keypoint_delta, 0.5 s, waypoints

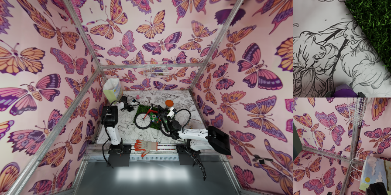R 90 567 371, -35 -29 89, 4 95 32, 33. L -189 857 536, 36 87 33, 69 -1 -72, 27. Camera 883, -1 77 64, 100 2 0

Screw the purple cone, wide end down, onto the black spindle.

R500500500500496499500504501 L552407509536465517569482465
